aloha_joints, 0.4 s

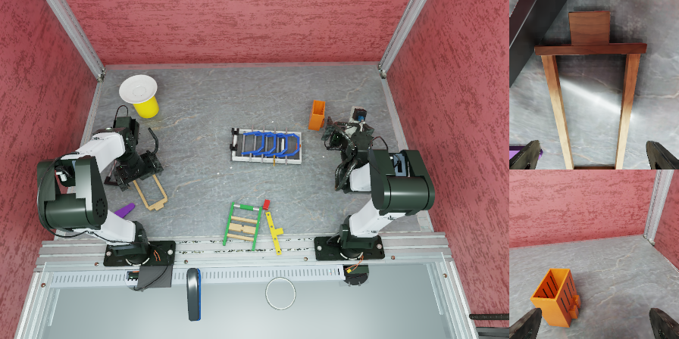R joints -2 88 14 65 2 5, 377 -326 125, 98 -8 -17, -9 -99 -7, 99. L joints 3 85 45 -49 0 -27, 228 319 35, 1 1 -100, 51 -86 -1, 93. Camera -195 -17 917, 46 -2 -89, -3 -100 0
[0.060, 1.482, 0.791, -0.858, -0.001, -0.471, 0.94, -0.041, 1.544, 0.250, 1.135, 0.033, 0.085, 1.00]

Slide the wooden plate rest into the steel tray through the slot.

[0.059, 1.505, 0.749, -0.788, -0.001, -0.480, 0.94, -0.041, 1.544, 0.250, 1.135, 0.033, 0.085, 1.00]
